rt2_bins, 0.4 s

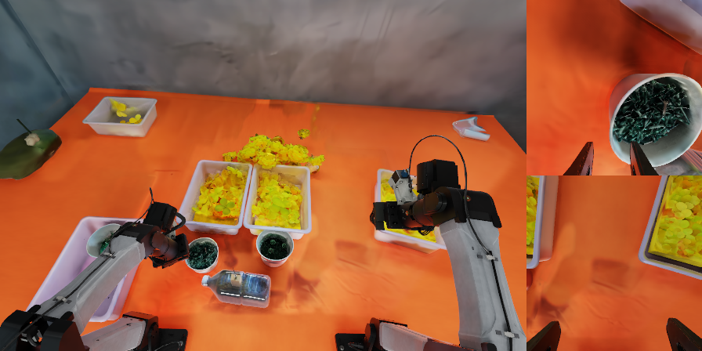R 263 -337 277, 44 1 -90, 1 -100 0, 92. L 219 256 93, 22 -16 -96, 33 -92 23, 33. Camera -88 15 834, 66 -1 -75, 2 -100 3

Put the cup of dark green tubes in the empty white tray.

0 128 128 128 128 128 128 0 130 126 117 128 128 128 167
